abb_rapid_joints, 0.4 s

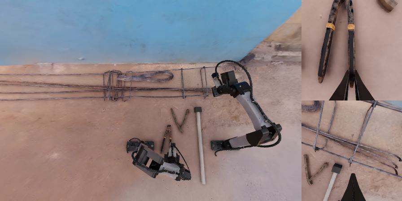R joints 16 99 89 -63 -1 -4, 371 -204 181, 28 9 -96, 34 -94 1, 0. L joints -119 96 48 -53 -22 -116, -45 92 26, 42 -3 -91, -8 -100 -1, 14. Camera 70 229 1076, 25 0 -97, -1 -100 0
T_ROB_R: MoveAbsJ [15.6,99.2,89.1,-62.8,-0.9,-4.4], vmax, fine, tool0;
T_ROB_R: g_MoveTo 0.0;
T_ROB_L: MoveAbsJ [-118.7,95.6,48.0,-53.2,-22.2,-116.0], vmax, fine, tool0;
T_ROB_L: g_MoveTo 13.9;

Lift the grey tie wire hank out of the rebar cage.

T_ROB_R: MoveAbsJ [15.4,99.5,89.4,-62.9,-1.3,-4.5], vmax, fine, tool0;
T_ROB_R: g_MoveTo 70.1;
T_ROB_L: MoveAbsJ [-118.7,95.3,47.8,-53.1,-22.2,-116.0], vmax, fine, tool0;
T_ROB_L: g_MoveTo 70.6;
